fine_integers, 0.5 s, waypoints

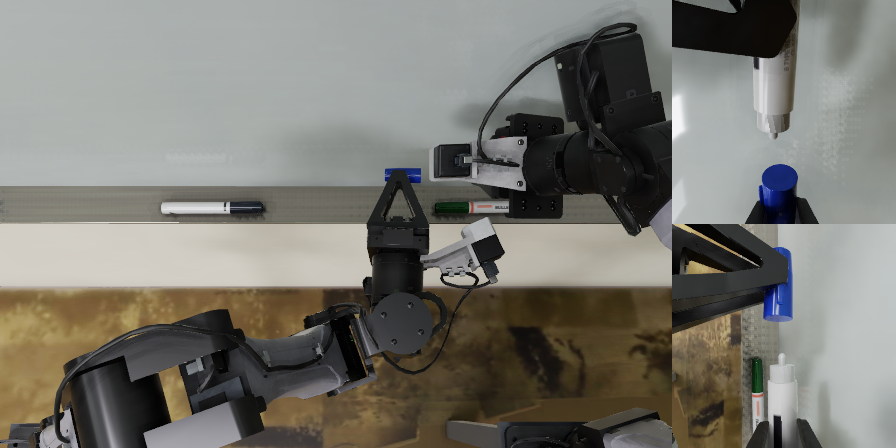R 311 -160 178, 28 42 -86, 95 -1 31, 16. L 305 -71 155, 100 -6 3, 3 -11 -99, 17. Camera 62 9 787, 29 -1 -96, 0 -100 1
31102,-15973,17840,-20224,-21484,-7898,1589,30542,-7057,15545,-12385,11793,-13552,1715

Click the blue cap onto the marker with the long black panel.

31104,-16001,17784,-20300,-21430,-7888,0,30493,-8114,16004,-11985,12155,-14157,0
